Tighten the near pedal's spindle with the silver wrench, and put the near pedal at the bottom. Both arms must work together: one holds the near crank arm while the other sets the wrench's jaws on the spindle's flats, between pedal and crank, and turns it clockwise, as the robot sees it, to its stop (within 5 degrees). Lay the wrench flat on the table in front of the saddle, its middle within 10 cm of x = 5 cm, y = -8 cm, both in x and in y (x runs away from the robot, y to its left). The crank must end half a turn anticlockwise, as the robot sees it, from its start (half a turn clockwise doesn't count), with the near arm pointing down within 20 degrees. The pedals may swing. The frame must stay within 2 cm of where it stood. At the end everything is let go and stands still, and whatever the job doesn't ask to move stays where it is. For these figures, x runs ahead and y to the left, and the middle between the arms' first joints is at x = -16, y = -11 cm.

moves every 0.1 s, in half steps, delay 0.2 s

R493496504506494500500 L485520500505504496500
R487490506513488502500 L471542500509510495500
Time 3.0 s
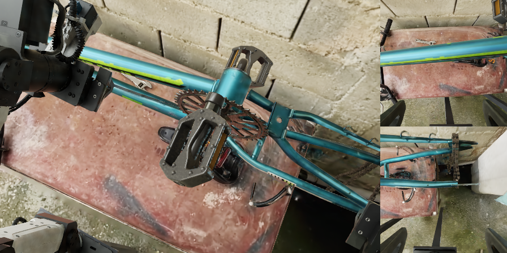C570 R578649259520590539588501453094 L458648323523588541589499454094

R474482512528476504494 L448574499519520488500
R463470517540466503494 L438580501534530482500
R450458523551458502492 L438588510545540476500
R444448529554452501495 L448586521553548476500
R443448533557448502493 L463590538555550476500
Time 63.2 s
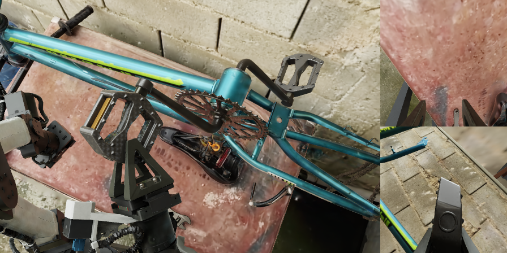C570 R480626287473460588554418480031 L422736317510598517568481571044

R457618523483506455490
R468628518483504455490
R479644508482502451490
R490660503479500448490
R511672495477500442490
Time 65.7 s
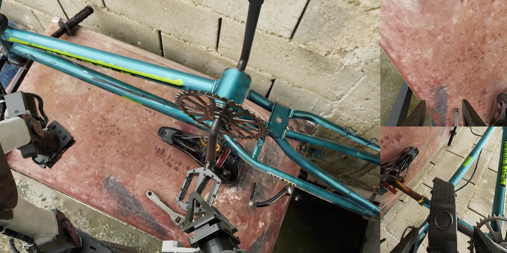C570 R508691277471535589454413519066 L422736317510598517568481571044

R508518493
R507514496
R505502488
R505492482
R510488462
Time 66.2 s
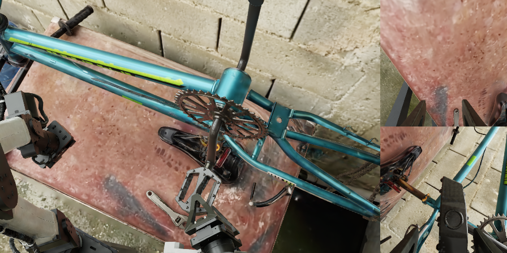C570 R509693276473536589454414521066 L422736317510598517568481571044

R516496447493500498500
R520506432488500495500
R526518424481500493500
R525530428476502490500
R526534438476502488500
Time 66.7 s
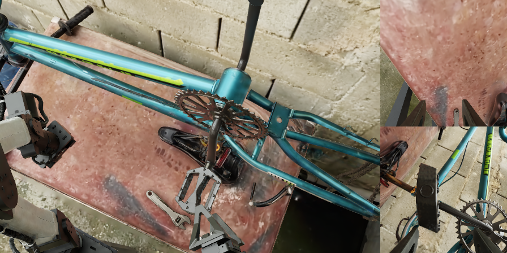C570 R510683269471525592458410511066 L422736317510598517568481571044

R519532459478504488500
R516520477482504489500
R511508488488504493500
R508496493493502496500
R505490496
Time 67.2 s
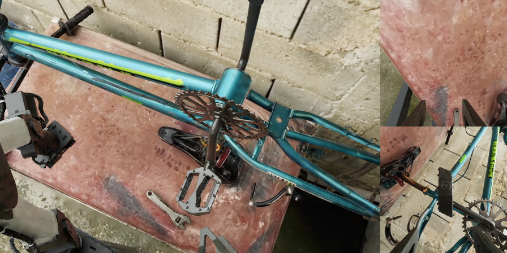C570 R513686260472532590455412517066 L422736317510598517568481571044

R503486497
R501488498
hold
R502506499
R500506500
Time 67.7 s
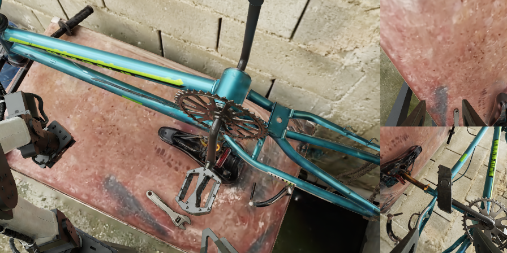C570 R514685259473534590455413519066 L422736317510598517568481571044

hold
hold
hold
hold
hold
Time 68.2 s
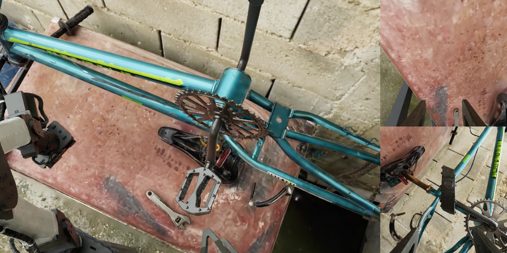C570 R514686259473535590454414520066 L422736317510598516568481571044

hold
hold
hold
hold
hold
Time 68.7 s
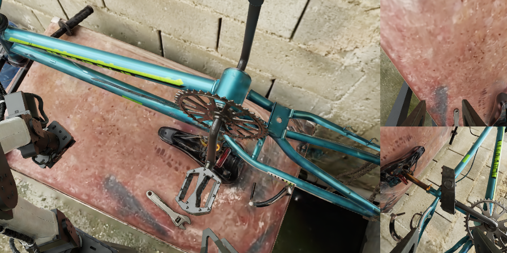C570 R514686259473535590454414520066 L422736317510598516568481571044

hold
hold
hold
hold
hold
